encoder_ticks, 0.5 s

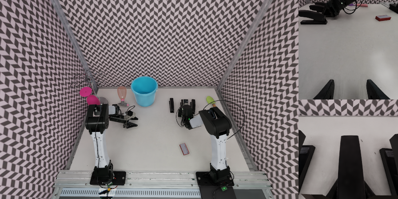R joints 17 125 53 43 18 8, 500 -208 13, 88 -6 -47, -5 -100 3, 31. L joints 3 128 73 -44 68 99, 360 168 34, -1 -93 -38, -100 1 2, 51. Camera -120 53 885, 64 2 -77, 1 -100 -2
2240,3471,2651,2536,2258,2139,31,2087,3500,2884,1547,2816,3174,51

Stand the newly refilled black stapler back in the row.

2242,3501,2667,2582,2246,2144,19,2087,3500,2884,1547,2816,3174,52
